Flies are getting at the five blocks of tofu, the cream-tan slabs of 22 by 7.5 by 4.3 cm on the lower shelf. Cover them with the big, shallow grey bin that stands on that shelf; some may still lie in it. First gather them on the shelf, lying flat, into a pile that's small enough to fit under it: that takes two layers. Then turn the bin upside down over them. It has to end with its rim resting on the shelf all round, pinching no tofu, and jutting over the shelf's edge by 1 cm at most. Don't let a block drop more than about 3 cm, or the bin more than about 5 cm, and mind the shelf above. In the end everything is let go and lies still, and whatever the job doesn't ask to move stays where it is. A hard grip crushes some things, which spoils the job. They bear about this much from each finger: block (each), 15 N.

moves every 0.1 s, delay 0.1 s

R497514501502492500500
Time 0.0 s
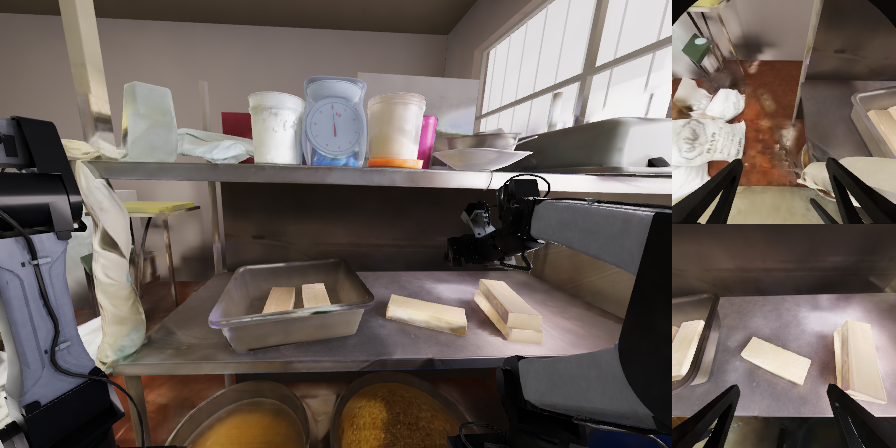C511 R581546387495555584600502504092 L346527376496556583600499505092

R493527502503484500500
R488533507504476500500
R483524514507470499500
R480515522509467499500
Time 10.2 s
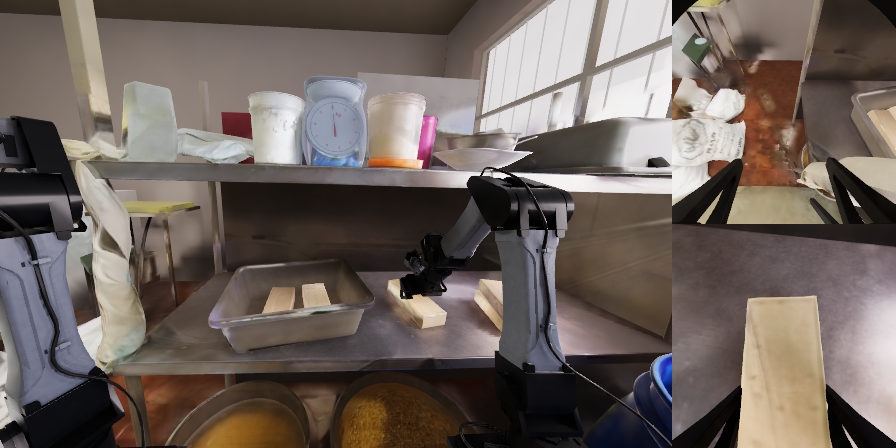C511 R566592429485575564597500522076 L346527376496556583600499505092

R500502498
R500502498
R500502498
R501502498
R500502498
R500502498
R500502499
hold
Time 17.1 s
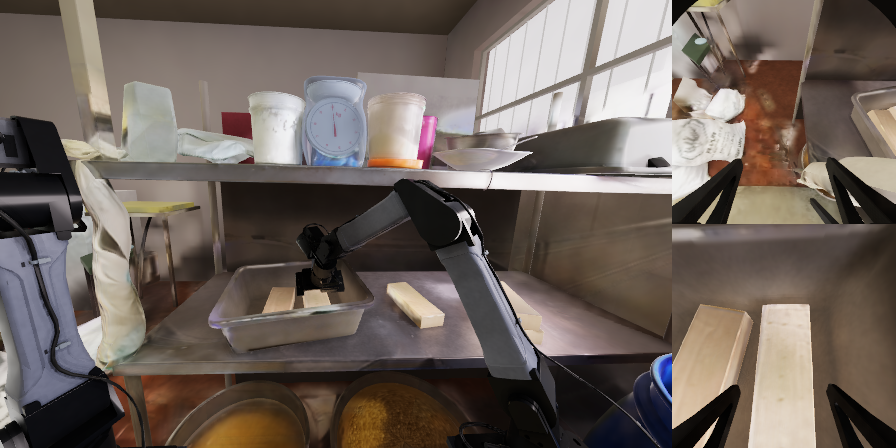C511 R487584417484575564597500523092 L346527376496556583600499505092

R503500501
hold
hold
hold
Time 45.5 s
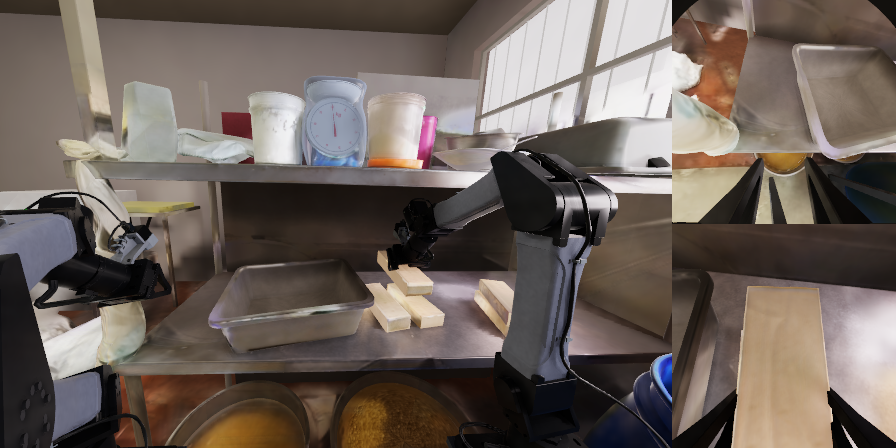C511 R555571427490574567598498518076 L410559363511564576598481502046

R493531501498494503500 L499507530499486498500
R491532502499494503500 L509512538498490496500
R491529499498495503500 L501511530499490497500
R493524496497495503500 L499508532501488498500
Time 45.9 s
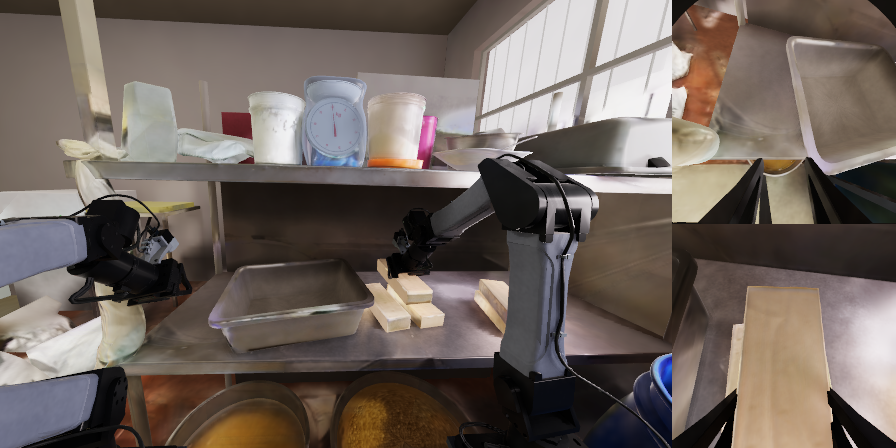C511 R555577429490574566598497518076 L415563370512569572597476507046

R493517495498495503500 L503506536502489498500
R493512496498495503500 L511507540502492497500
R493513495498495503500 L506506534502492498500
R493514494497495503500 L502501531504491499500
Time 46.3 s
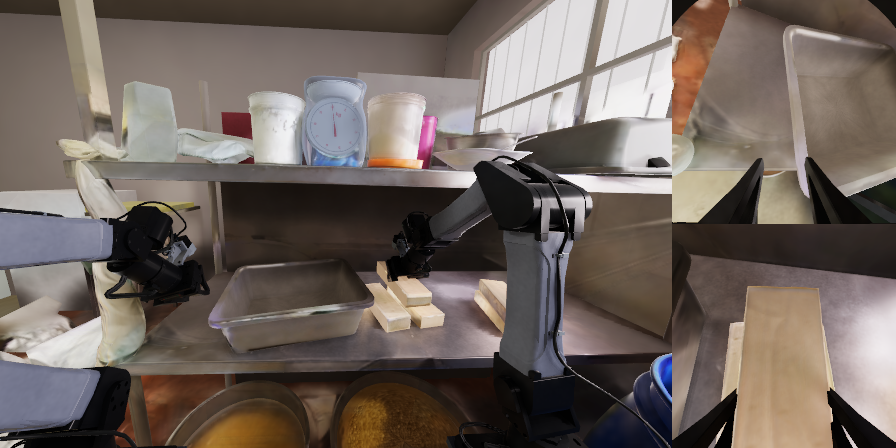C511 R554577429489574566598498519076 L420569378513573567595472512046

R494513494497496503500 L502495529506491499500
R495511495497497502500 L503495529505493499500
R497506497 L502494527505493500500
L501490525506494500500
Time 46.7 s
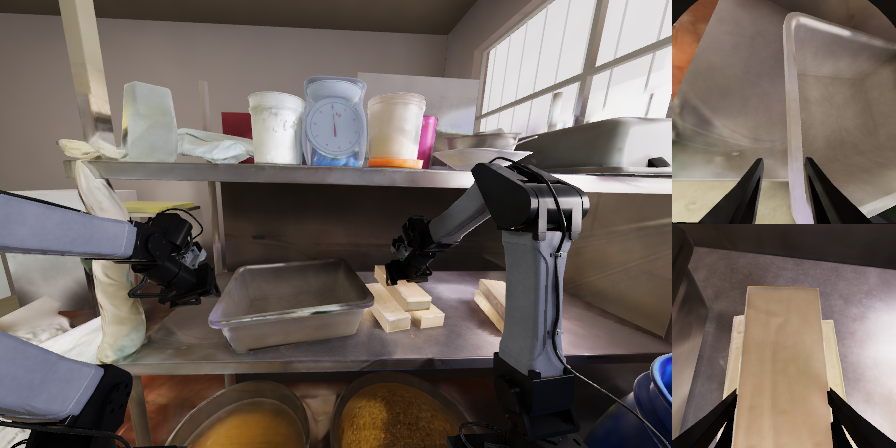C511 R553581427485576564598501522076 L422573383512575565594470516046

L500486524507495501500
L499485524508495501500
L499486522507496501500
L500487521507496501500
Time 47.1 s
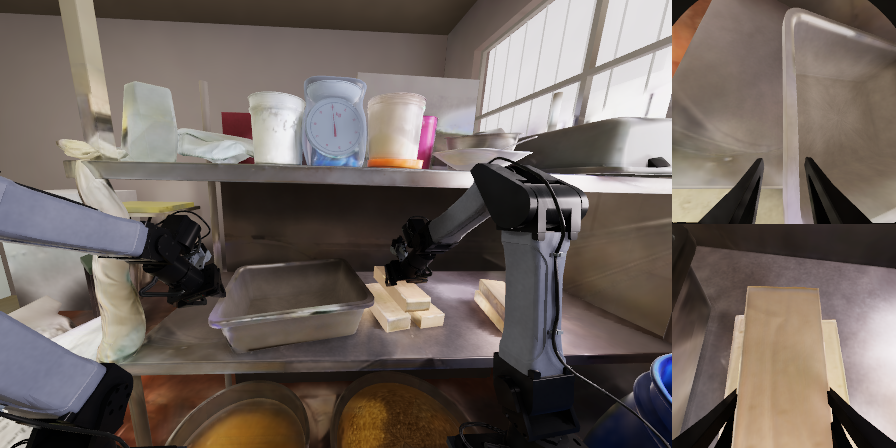C511 R553581427484575564597501523076 L424574386513575565593469518046

L501487521507496501500
L500486520507496501500
L498485518507496502500
L496484516507496502500
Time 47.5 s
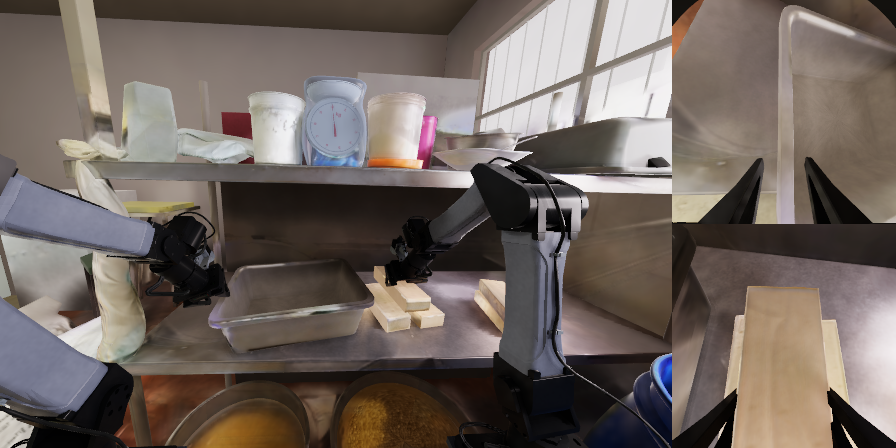C511 R553581427485575564597501523076 L425574388513575565593468518046

L496485514507497502500
L496486514507497502500
L496486513507497502500
L496488512506497502500
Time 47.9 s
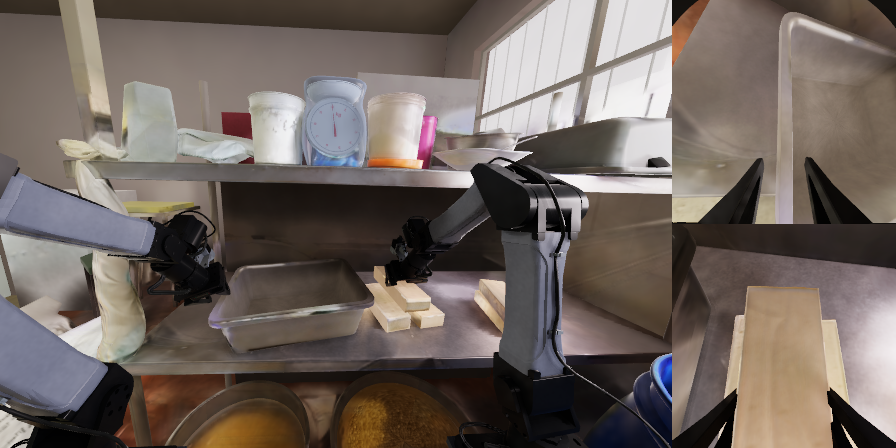C511 R553581427485575564597501523076 L425573389512573568593468519046

L497492508504498502500
L498496504
hold
hold
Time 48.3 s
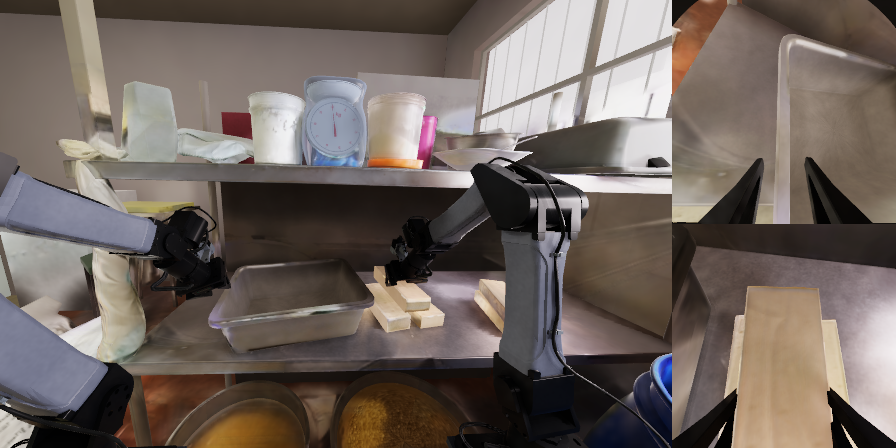C511 R553581427485575564597501523076 L424570392509570570593469519046

hold
hold
R501510500 L504510500492503498500
R501521500 L507519502484505496500
R501527500 L510527501477508495500
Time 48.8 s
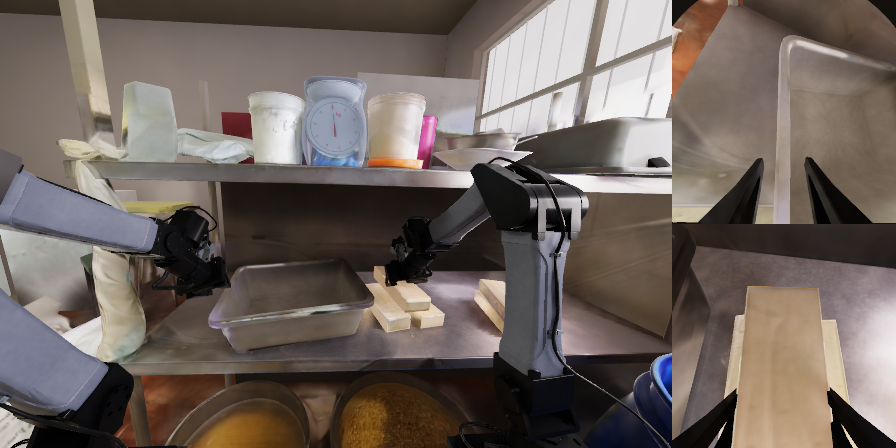C511 R553582427484575564597501523076 L424571394509573568593469520046

R500530501 L512533494472509494500
R500521501 L513536488470511493493
R500510503 L512537485469511493493
R500510501500500500514 L511537482469511492487
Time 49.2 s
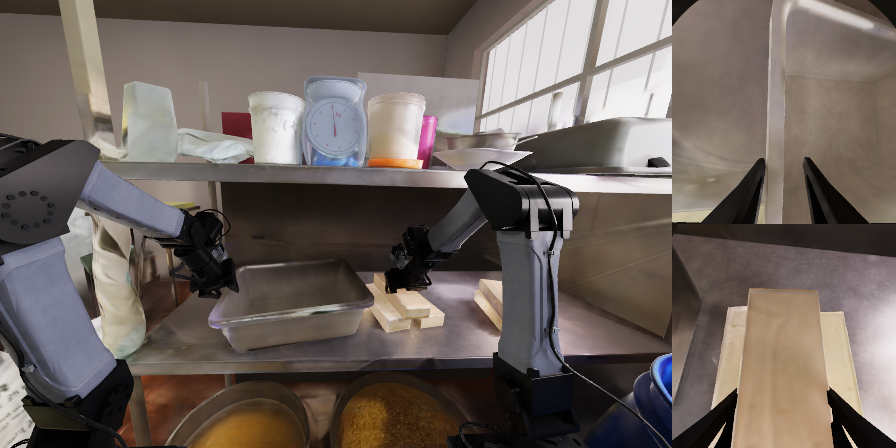C511 R553587427485575565597501522076 L428579398517586549593470520040

R500510500500500500511 L512536480468511492490
R501502493497500499506 L509526478475509493495
R503499482491500499500 L506517477482506495500
R504488477489500498505 L503509474488504496500
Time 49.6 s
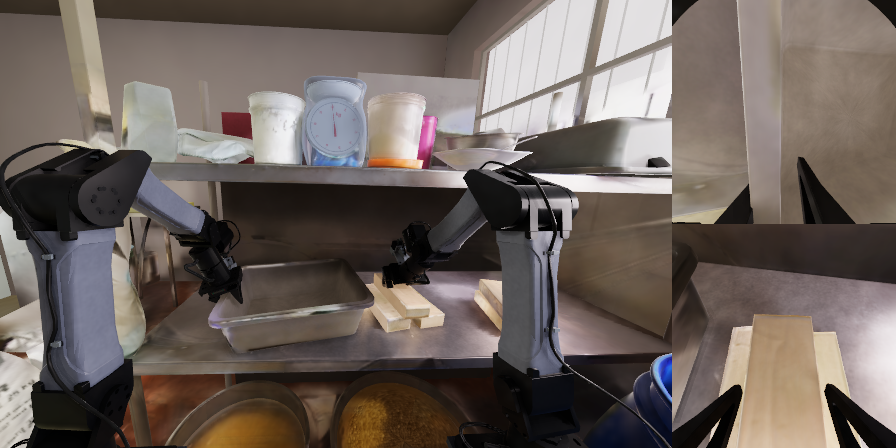C511 R552582431484568571597500522087 L430587399523593530594471520030

R505476475489500498505 L501506478491503496500
R505482476488500498500 L501505481492502496500
R520502473486503498500 L501504481492502496500
R534523471483505498500 L501504483493502497500
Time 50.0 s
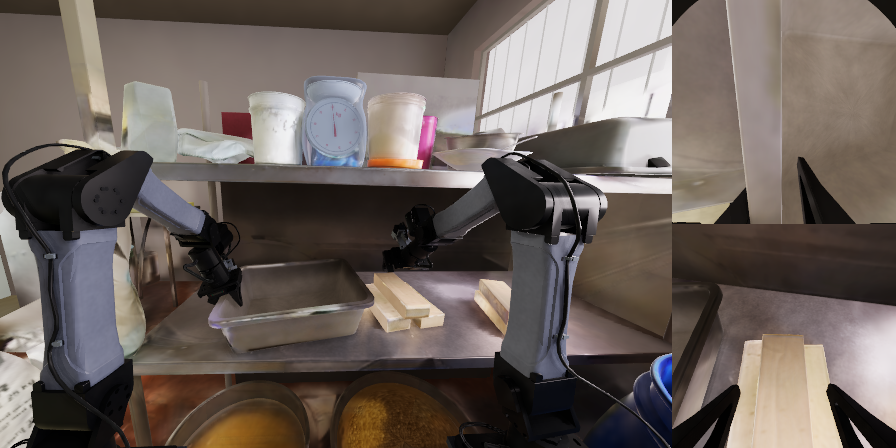C511 R553566432483563575598500522092 L430587397525593527593469519030

R545533469482507498500 L501504486494501498500
R532533470483504498500 L501503491496501499500
R528532468484502499500 L500502494
R529532468485502500500 L500502497
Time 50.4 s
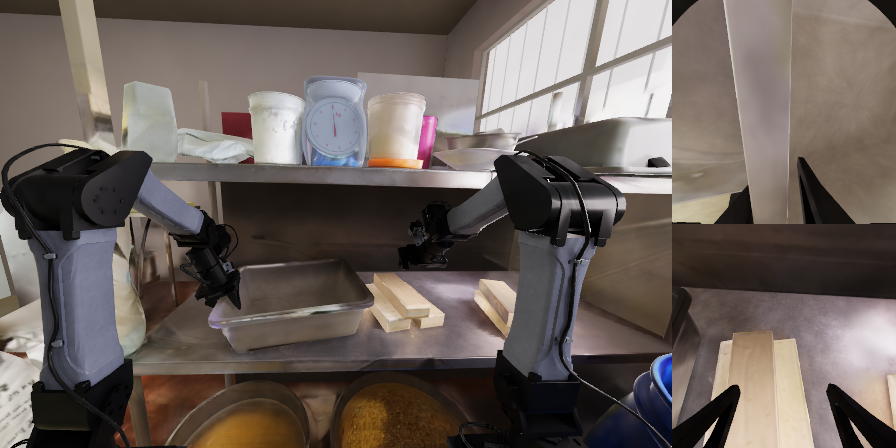C511 R568566431492565576599499511092 L431588394527594522593469519030

R535532467485503501500
R527532469485502501500
R524531470485502501500
R524531470485501502500
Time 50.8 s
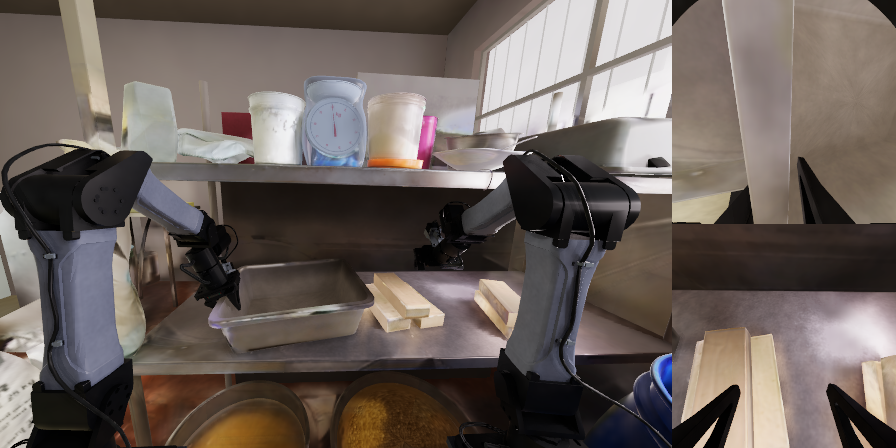C511 R580566429498565576600498504092 L431588394527594522593469519030

R531532469485503502500
R523532470486502503500
R521532470486502503500
R521531470486501504500
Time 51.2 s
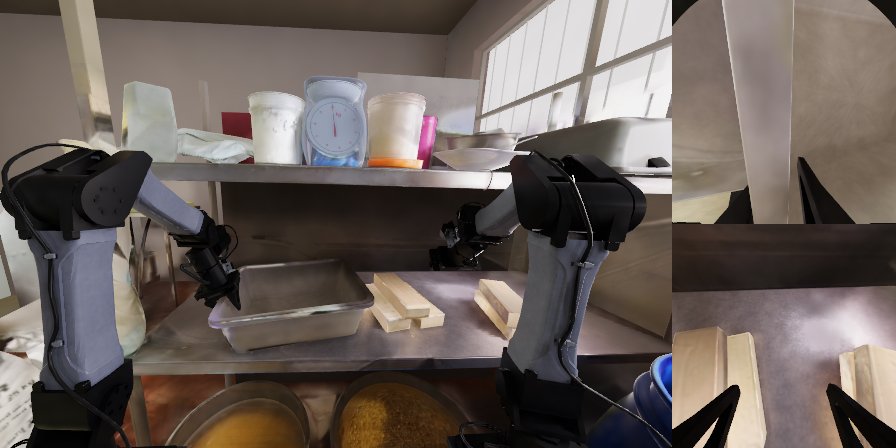C511 R593567426504565576600498497092 L431588394527594522593469519030

R528529471487503504500
R520529472487502505500
R518529474487502505500
R519529475487501506500
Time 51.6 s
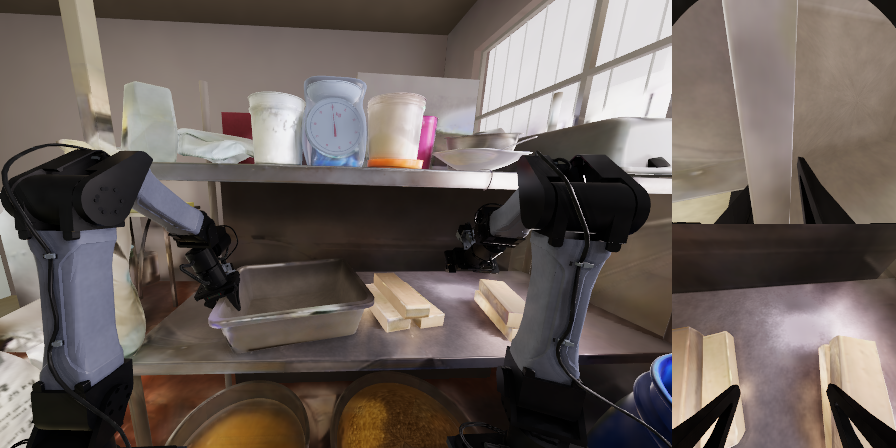C511 R605567424509565575599497490092 L431588393527594521593469519030

R526529475487503506500
R519530477487502506500
R518530480488501507500
R519532482487501508500
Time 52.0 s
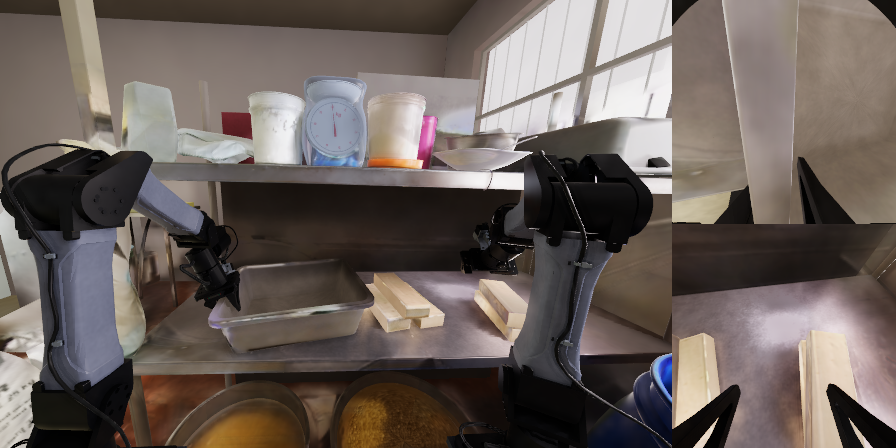C511 R616566420515564575599496484092 L431588393527594521593469519030

R524533482488502508500
R519533482488502508500
R511533483488501509500
R506532486488500509500
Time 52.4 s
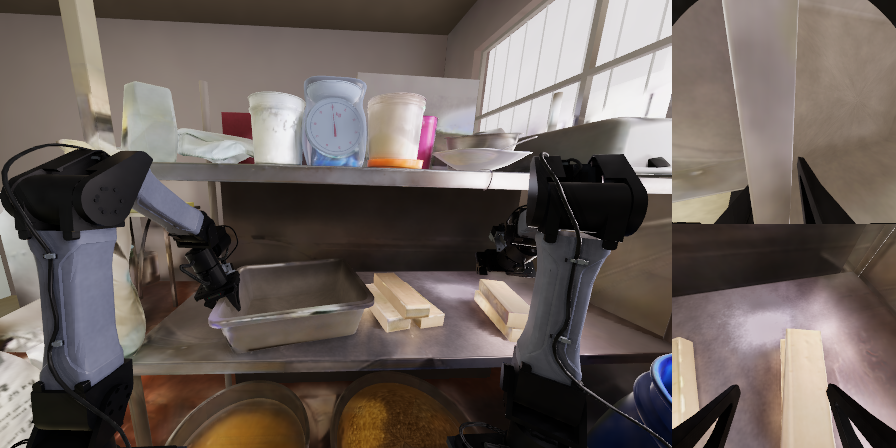C511 R627567418520564574597496478092 L431588393527594521593469519030

R505531487489500509500
R505532485488500509500
R501534486488499510500
R498533488488499510500
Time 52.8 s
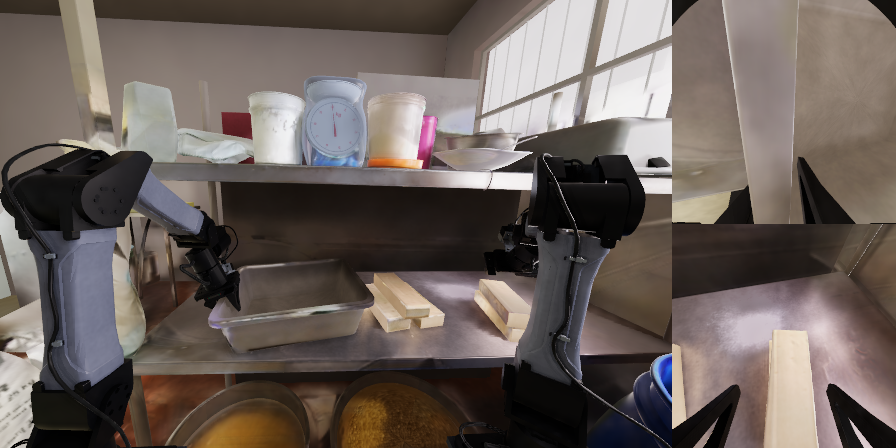C511 R633566417523563574597495475092 L431588393527594521593469519030

R495534487488499510500
R494534487488499510500
R494534487488498511500
R495535487488499511500
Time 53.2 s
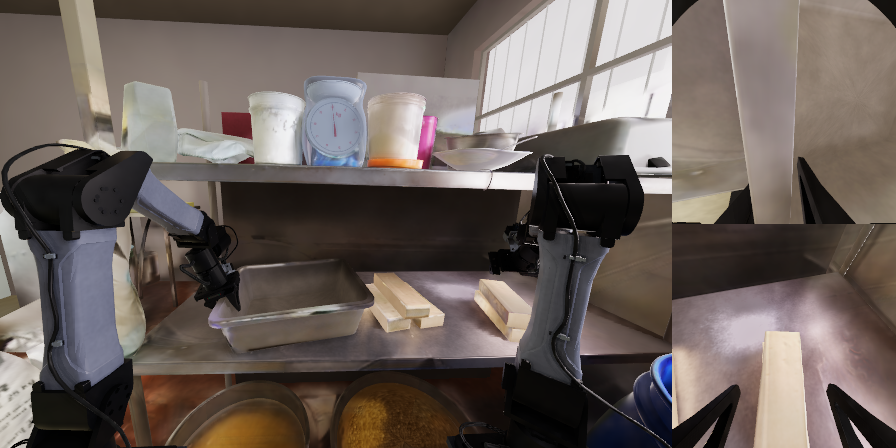C511 R636566417524563574596495473092 L431588393527594521593469519030

R492535487488498511500
R488536487488498511500
R486535488488497511500
R486535489488497511500
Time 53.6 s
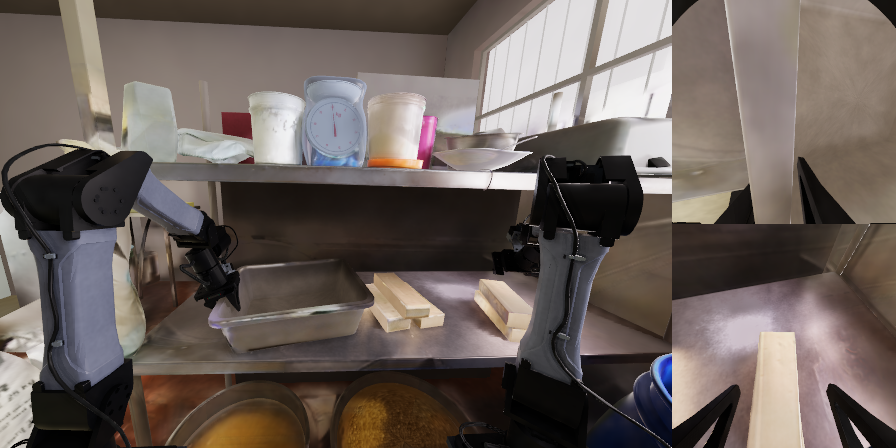C511 R638566417524563574596495472092 L431588393527594521593469519030

R486535489488497511500
R486535488488498511500
R486532488489498510500
R488523489491499508500
R490516490493499506500
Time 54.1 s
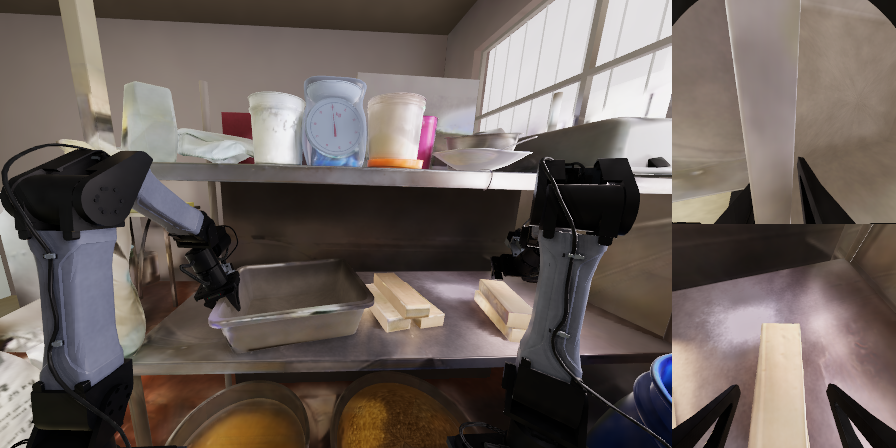C511 R636571416519569570597499474092 L431588393527594521593469519030

R493511492495499504500
R495508495497500503500
R497505497
R499503499
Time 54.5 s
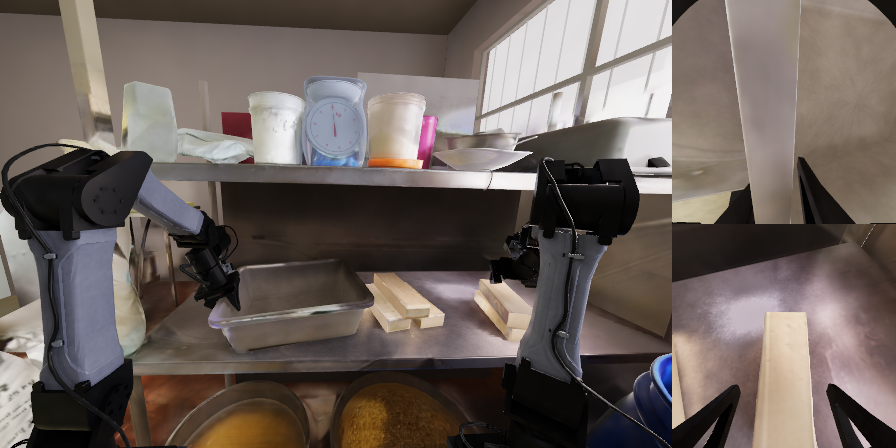C511 R634574414516572567597501475092 L431588393527594521593469520030

R499502499
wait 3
R501511502 L501503500
R503521505500502500500 L502507501
R504530508 L502507501500500500490
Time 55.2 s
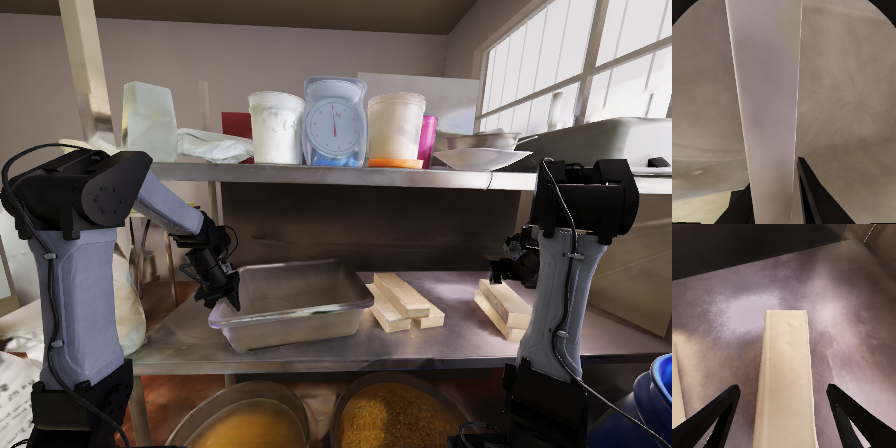C511 R634576414516573567597502475092 L431589393527594521593469520030

R505531511 L501504503501500500490
R507527512503503498500 L501502505502500500474
R508523513504503496500 L501502506502500500479
R507513511504502496495 L501502506502500500494
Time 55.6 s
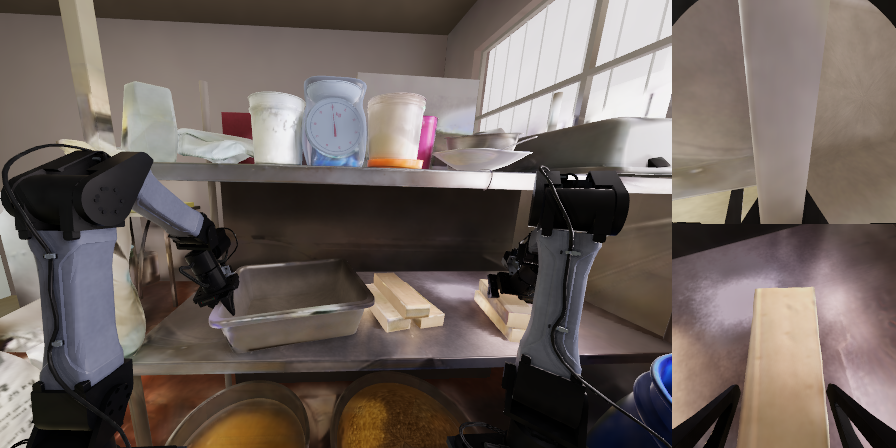C511 R635588415514575565596504474092 L430589392526594520593470521005

R506503510503502496495 L501501506502500499495
R505495509503502496495 L501486504505500499495
R504494507503502496495 L502471501508500498495
R503495507503502496495 L502467500509500498495
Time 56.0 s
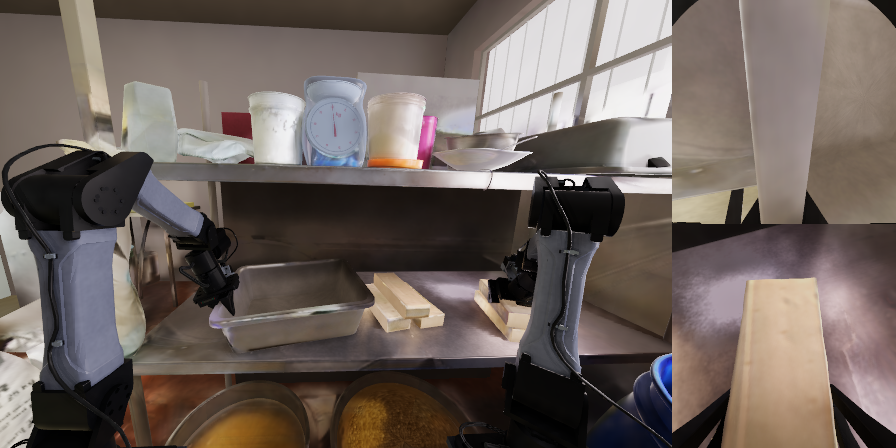C511 R636590415515574565596504474084 L430589392526594520593470521005

R503496506502502497495 L501453504517500497495
R503497504501502497495 L502439509524501495495
R503499501500502498495 L504442514524502494495
R502500500500501499495 L507435528531504492495
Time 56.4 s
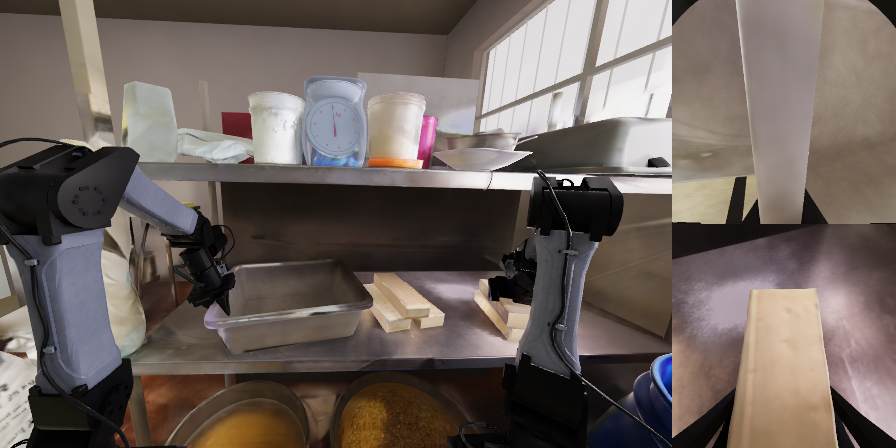C511 R635589417516573567596503474077 L428585387522595523594473522005

R503500499 L509430539537506490495
R503500499500501499495 L512434540536506489495
R503500499500501499495 L514435542534507489495
R503500499500501499495 L518438542532507488495
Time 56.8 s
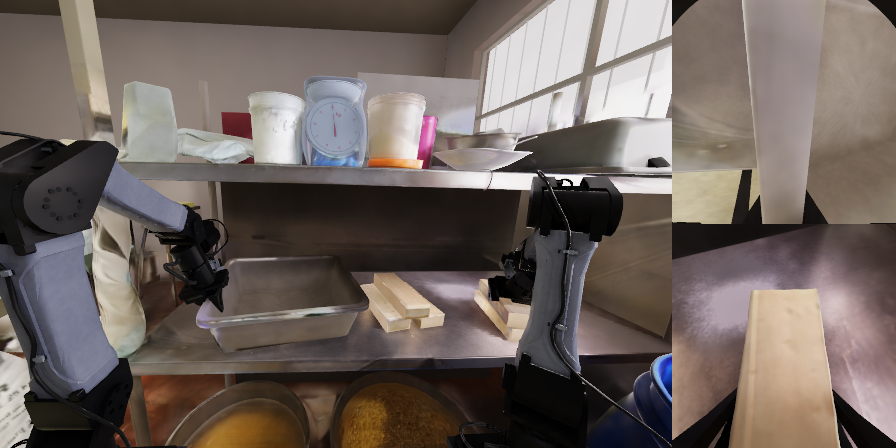C511 R635589417516573567596503474076 L425582387519594529594475521005

R503500499500501499508 L520441540530507487495
R503500499 L520441539529507487495
R502500499 L520441539529507487495
L519436548536508487495
